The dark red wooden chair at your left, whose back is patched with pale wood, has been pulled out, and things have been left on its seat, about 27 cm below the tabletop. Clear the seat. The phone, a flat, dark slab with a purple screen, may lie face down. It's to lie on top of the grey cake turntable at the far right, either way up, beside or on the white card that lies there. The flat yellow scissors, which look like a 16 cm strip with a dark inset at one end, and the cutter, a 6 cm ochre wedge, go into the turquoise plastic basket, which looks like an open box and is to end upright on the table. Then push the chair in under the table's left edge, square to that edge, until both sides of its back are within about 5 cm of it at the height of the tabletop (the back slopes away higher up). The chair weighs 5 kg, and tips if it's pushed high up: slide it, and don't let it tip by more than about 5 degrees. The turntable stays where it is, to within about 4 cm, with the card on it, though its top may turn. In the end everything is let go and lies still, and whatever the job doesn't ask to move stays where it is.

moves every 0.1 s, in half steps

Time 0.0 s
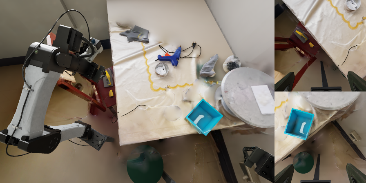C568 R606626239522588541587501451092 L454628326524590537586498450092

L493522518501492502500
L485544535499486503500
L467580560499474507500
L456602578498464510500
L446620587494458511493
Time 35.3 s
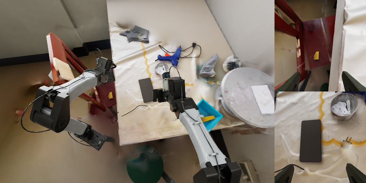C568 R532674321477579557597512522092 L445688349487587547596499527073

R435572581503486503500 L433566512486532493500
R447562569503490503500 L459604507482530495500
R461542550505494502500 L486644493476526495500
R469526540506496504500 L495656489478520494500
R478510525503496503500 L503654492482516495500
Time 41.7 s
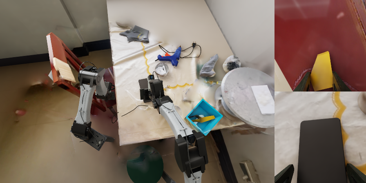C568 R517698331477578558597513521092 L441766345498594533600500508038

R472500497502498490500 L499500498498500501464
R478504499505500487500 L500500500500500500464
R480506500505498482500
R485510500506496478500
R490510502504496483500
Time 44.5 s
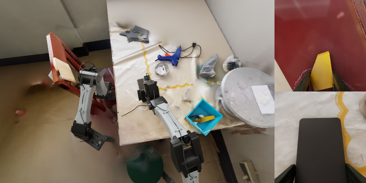C568 R515699331487578561598500522085 L441766344498595531600500508038

R514408492500502500490 L493406505
R531368486503504501490 L493370523
R561326480510508502490 L489338544512500497490
R588282477517512504490 L480324548511500495490
R617258488527516506490 L483320536514500496490
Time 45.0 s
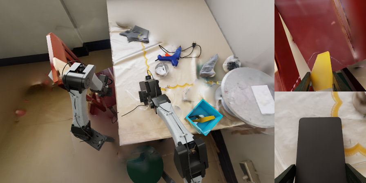C568 R519689324490584553598498520085 L439740345498596527600500507038

R647254497528522505490 L494320527520502496490
R670282500528526503490 L506322513523502497490
R675310500525526502490 L510324507523500497490
R673322507527524501490 L515324504525500498490
R673318507530524500490 L519324505527500497490
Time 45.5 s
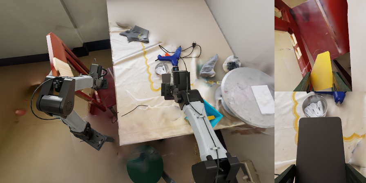C568 R551668324501583556600498501085 L439707344500594535600498505038

R674314504535524500490 L546332506527508497490
R676312497534524498490 L568336512527516497490
R679322485533524496490 L602360510525532498490
R681334480533524496490 L623380503521542497490
R680358467531524495490 L641406493515552500490
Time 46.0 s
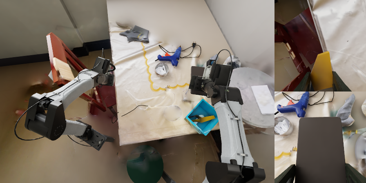C568 R586654326513579560598498481085 L459683342510590541598497483038

R680372458528524494490 L647418488513556499490
R678386453525524493490 L652426484511560500490
R675392452527524492490 L653442476510562502490
R668408450525524491490 L654454468510566502490
R662426451521522493490 L654458459511568504490
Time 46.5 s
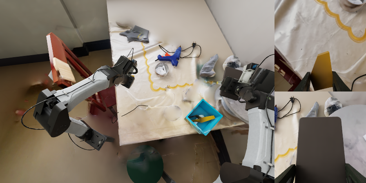C568 R622648318527574561592498462085 L491673336526589538582501443038

R633454466515518495490 L652460449512570503490
R608484477508512499490 L652462442517570504490
R567508488502506499490 L648468435519572503490
R537518495501500502490 L647472431521572504490
R519512498501498502490 L644478424524572505490
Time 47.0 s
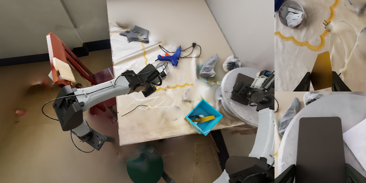C568 R639659316530578556589499454085 L522670322539587529545510411038

R517504499501498502490 L642480420526574504490
R519494498 L641482419528574503490
R518488496502498499490 L640480421529574501490
R519488489 L639482419529574501490
R520488487 L640482417529574502490
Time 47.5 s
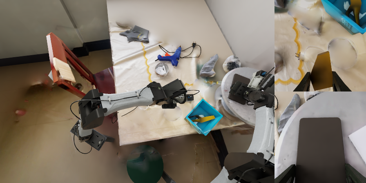C568 R639662318527578556589501455085 L552671304548585520496525403038

R520486485 L633484415528572503490
R518486486 L628486418525570502490
R518486486 L607484431522560499490
R519486483 L593482442519552498490
R512488488 L567482458514540498490
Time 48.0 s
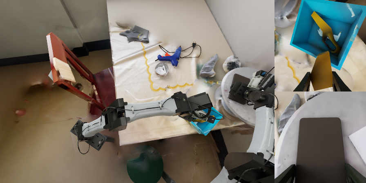C568 R639662318527578556590501456085 L575672289550586511458536417038

R512488488 L554482468511532495490
R512488488 L531484480507520495490
R510488489 L517484488504512494490
R509488490 L508484492500506496490
R509488492 L506484493
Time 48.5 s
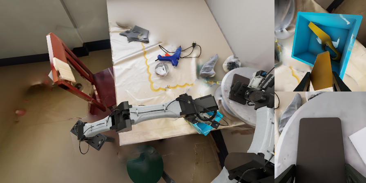C568 R639662318526578557590501457085 L579672286552585509450539423038

R509488492 L508482492
R509488492 L507482495
R508488492 L507486495
R508488492 L502496495
R506490493
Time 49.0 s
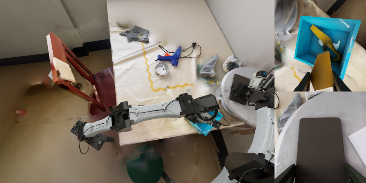C568 R639662317526579556590501457085 L580669286554584508450540423038

R507488495
R503490497
R500490500
R498490501
R497492503
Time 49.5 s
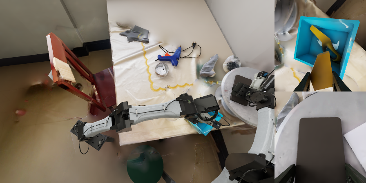C568 R641662316527579555590500456085 L580670286554584508450540423038

R495492504
R493492505
R492492506
R492492506
R492494506
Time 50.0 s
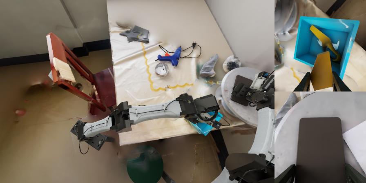C568 R641662316529579554589499454085 L580670286554584508450540423038

R490492507
R490494507
R492494506504498500514 L526498504501502488490
R493494505503498501508 L552498508503504477490
R493494505503498501507 L577500512504506465490
R493504505 L584510513504510465490
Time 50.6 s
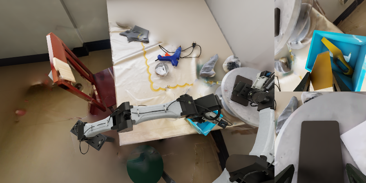C568 R641659316530577556589499454091 L591666287568572509457550425038

R492484501504498498500 L571534513504510474490
R492458497507498497500 L563548514503508481490
R482424479513498494500 L540554511500506491490
R476402465514498492500 L522552510499504498490
R459404435513498494500 L508552509499502503490
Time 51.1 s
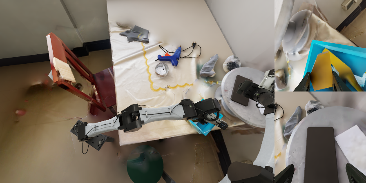C568 R639645312533571562589499454091 L601679287574567506457554427038

R448418416509498496500 L505550511500502504490
R445446415504498498500 L500550511501500506490
R453464427 L499554512499500507490
R467490449498498501500 L499546512
R478510464 L499536512500500504490
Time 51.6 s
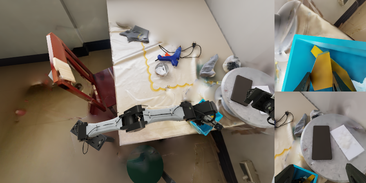C568 R629627296536565567589498454091 L601689286571571505454551427038

R488528483493498505500 L499520512
R496534495492498506500 L497514512
R499536503491498504500 L497508512
R499536503491500504500 L497508512
R499534503491500504500 L497508512
R501536502491500504500 L497508512
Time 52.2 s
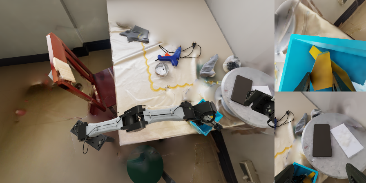C568 R628627294535565567589499455091 L601691286570571505453551427038

R503534501493500503500 L496508511
R503530503493500503500 L496508511
R504520505 L496508511
R504514505 L498508510
R505512507 L498508505
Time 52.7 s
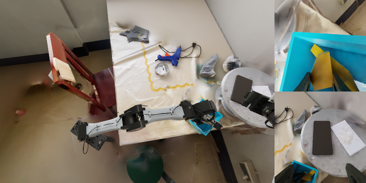C568 R627630294534568565589499455091 L601690288570571504454551427038

R502506505 L498508501
R503500503 L498508501
R503496501 L498508501
R501494502 L498508501
R501494502 L498506501
R503494501 L498506501
R503494501 L498506501
R501494502 L498506501
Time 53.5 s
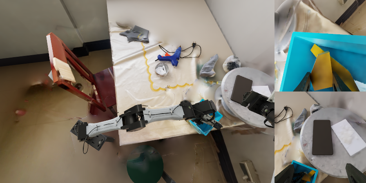C568 R628632294534568565589499455091 L601690288570571504454551427037

R500494500 L498506501
R500496500 L498506501
L498506501
L498506501
L498506501
L498506501
L497506499501500502514
L499506498501500502513
L499504498500500500511
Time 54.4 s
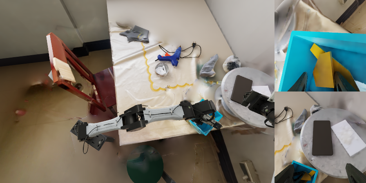C568 R628631294534568565589499455091 L601691288570571505454551427049

hold
hold
L497502497
L498470496499500498500
L499440498499500494500
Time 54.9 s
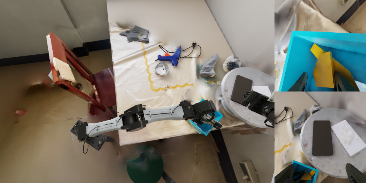C568 R628631294534568565589499455091 L601691288571570505454551427049

L492400497500498489500
L485358496498496486500
L467346499493490488493
L460322504489486485493
L442306532486476484495
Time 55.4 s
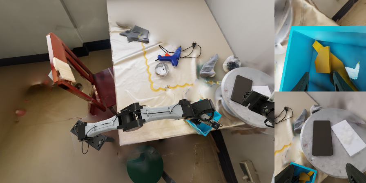C568 R628631294534568565589499455091 L593686287565576504453544424042

L428306560485468485500
L408312584483462486500
L396320596483458486500
L384326590483456486500
L380328579485456485500
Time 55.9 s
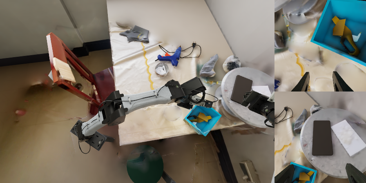C568 R628631294534568565589499455091 L571667305558581512472533410041

L372336567485456485500
L365342561486456484500
L358352554486454482500
L353360547488452481500
L347370539488452481495
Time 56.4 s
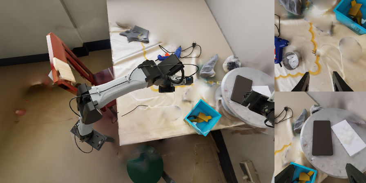C568 R628631294534568565589499455091 L541650319550584519501522402040

L344376533490450482495
L342384528492450482500
L340392524494448481500
L339400520496446480500
L338406519497444479500
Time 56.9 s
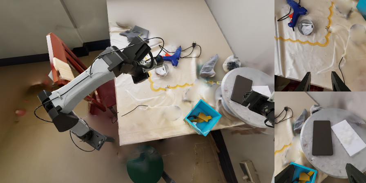C568 R628631294534568565589499455091 L506638327542586528535513407037

L336410515499442478500
L335414511504440479500
L335416507508438479500
L336420504511436480500
L338420503515434480495
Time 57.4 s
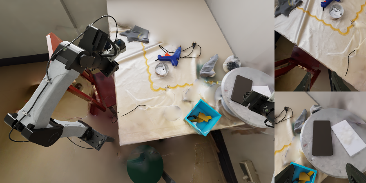C568 R628631294534568565589499455091 L471629333531585543572508431036

L337420502518434481495
L336420495522432486500
L338418490526432489500
L339420481528432490500
L337420473529430492500
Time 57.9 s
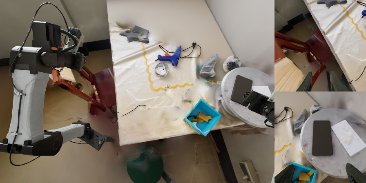C568 R628631294534568565589499455091 L434621335509580559597507476032

L338426460525430493495
L344434453524430494495
L349448455521434493500
L354460457519438489500
L364488474516448482500
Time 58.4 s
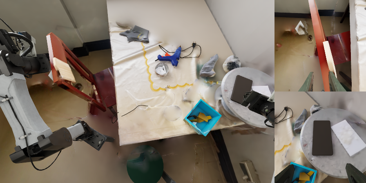C568 R628631294534568565589499455091 L396621327480580556596503529028

L371514495512458477500
L388544523511472471494
L400566537511482465494
L422586552514494461500
L434594559517500460500
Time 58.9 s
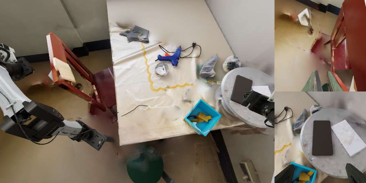C568 R628631294534568565589499455091 L368640332487585551585484549022

L457602567519506459500
L468604571519508459500
L484608573522510460500
L492610571524510459500
L501612567524510461495
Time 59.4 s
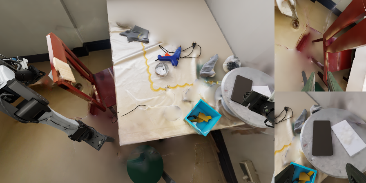C568 R628631294534568565589499455091 L360673344513583555578458546021

L503614566525510463495
L508614564529510466500
L509614561529508467500
L515614559533510470500
L519614557534510474500
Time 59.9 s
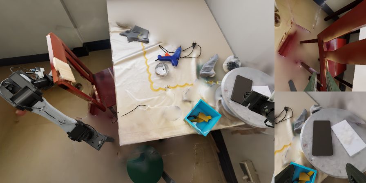C568 R628631294534568565589499455091 L360708354532571563570438535018

L527614556537512479500
L535614555538514481500
L546612550539516485494
L557610549541518489494
L574600544539520489500
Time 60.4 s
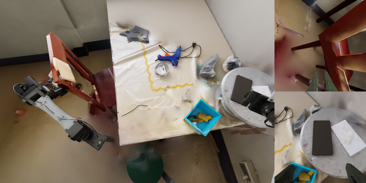C568 R628631294534568565589499455091 L368743359541555573567428518012

L584594537536522488500
L597574532529526487500
L601558532525528487500
L593524542520528491495
L581500550517526495495
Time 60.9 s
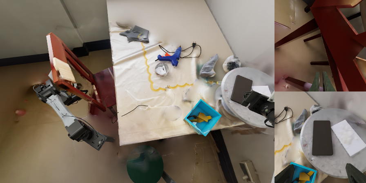C568 R628631294534568565589499455091 L391765358556545569561420503006

L553478556517522499493
L534470557518518501500
L509466551516512502500
L497468543515508500500
L491468539513504501500
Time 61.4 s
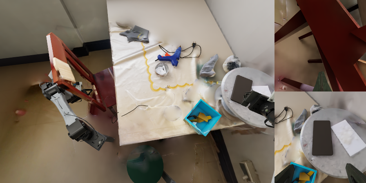C568 R628631294534568565589499455091 L399766361562544565560420497000

L489468535513504501500
L491468534513504501500
L491468534513504501500
L492472532512504501500
L493476525510502502500
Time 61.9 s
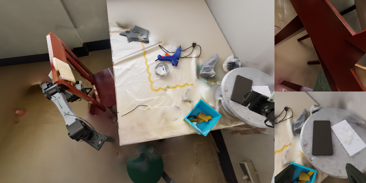C568 R628631294534568565589499455091 L398765363563542566560420494000

L494482516507502501500
L494486511
L493488510
L492490508
L493492505
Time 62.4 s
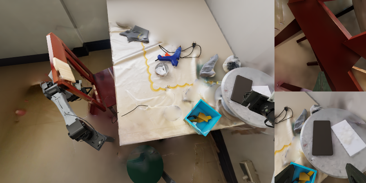C568 R628631294534568565589499455091 L398764364563540566559420492000

L494492507
L494492507
L494492507
L493492505
L495494504
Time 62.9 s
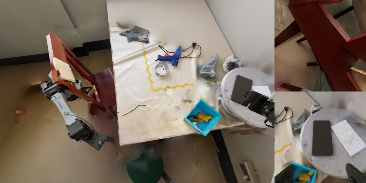C568 R628631294534568565589499455091 L398763365563540566559420492000

L496498502
hold
hold
hold
L508500503
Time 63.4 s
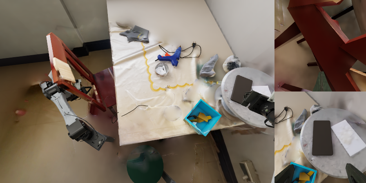C568 R628631294534568565589499455091 L398762365563540567560420491000

L516498506501504502500
L523496507500506500500
L528494505499506498500
L529494502498506496500
L529494501499506494500
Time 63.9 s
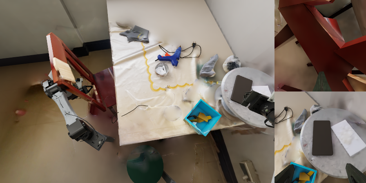C568 R628631294534568565589499455091 L401761367565540565560421488000

L531494495499506492500
L534496494498508490500
L538494492500508489500
L545492493501510487500
L553492492500512485500
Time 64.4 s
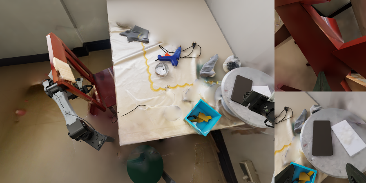C568 R628631294534568565589499455091 L402761367566539564560421487000

L560490491502514484500
L566488491501516482500
L575486491502518480500
L581484491501520478500
L589482489503522477500
L593480494506524478500
L600480498506526478500
L606480504506530478500
L611480510508532479500
L617480519512534482500
L622480519514534481500
L623480516514536481500
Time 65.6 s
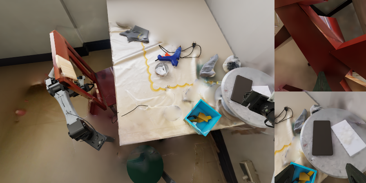C568 R628631294534568565589499455091 L405761372567541562562423484000

L621480512512536477500
L622482510513536475500
L625484511516536476500
L627486510516538476500
L628488509514538477500
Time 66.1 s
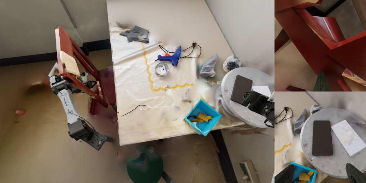C568 R628631294534568565589499455091 L410760378570541559563426476000

L631488506514538477500
L634490502514538477500
L635490500513540475500
L637492499513540475500
L638492496513540475500
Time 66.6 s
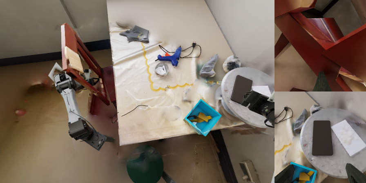C568 R628631294534568565589499455091 L415759384572540556564430468000

L639494494511540475500
L641496493511542475500
L644496489511542475500
L646498489509542476500
L647498486509542476500
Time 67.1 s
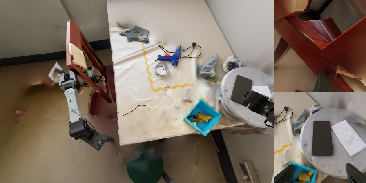C568 R628631294534568565589499455091 L421758390575538554563433460000

L647498486510542478500
L648500483510542478500
L650500483510544478500
L652502479509544476500
L653502476510544478500
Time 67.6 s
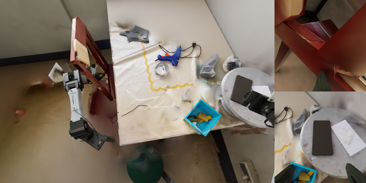C568 R628631294534568565589499455091 L427758396577536552562438451000

L654502474508544479500
L656504471508544479500
L657504470507546477500
L658506468507546477500
L658506468508546479500
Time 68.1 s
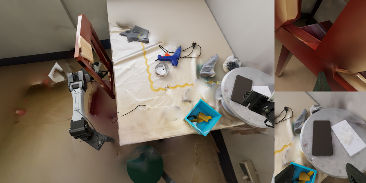C568 R628631294534568565589499455091 L433757401580534550560443443000

L659508465506546480500
L660508462506546480500
L660508461507546482500
L661508458507546482500
L662510455509546481500
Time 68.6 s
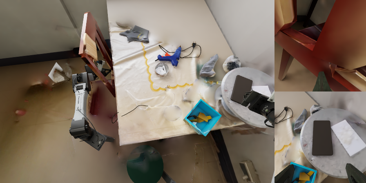C568 R628631294534568565589499455091 L440757406582531548557449435000

L661510454510546483500
L660512452508546483500
L659512450506546484500
L657512449508546483500
L653512446509546485500
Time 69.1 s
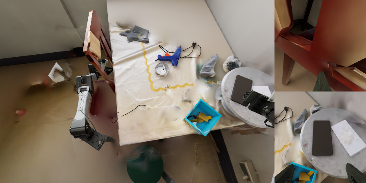C568 R628631294534568565589499455091 L446757409584528546554456428000

L645512441504544485500
L638512435500542485500
L578522448495524489500
L523530464493510494500
L487536471491500495500
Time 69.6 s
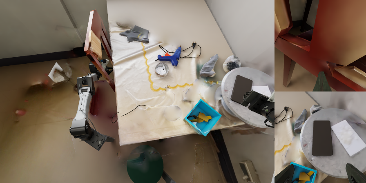C568 R628631294534568565589499455091 L447757410585527546553458427000

L452540480488488499500
L448540477488488497500
L450540476486488497500
L464534478488490499500
L485530480490494498500
